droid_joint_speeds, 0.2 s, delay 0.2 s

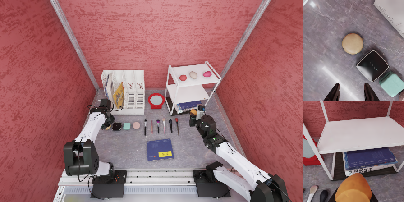R joints 22 55 30 5 15 8, 331 -224 210, 94 8 -32, 8 -100 -4, 31. L joints 3 83 63 -55 -13 -41, 300 361 127, 24 25 -94, 72 -69 0, 32. Camera -110 58 884, 63 -1 -78, -1 -100 0

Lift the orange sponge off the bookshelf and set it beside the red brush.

[-0.09, 1.62, -0.17, 1.74, 0.04, 0.01, 0.78, 0.00, 0.00, 0.00, 0.00, 0.00, 0.00, 0.65]
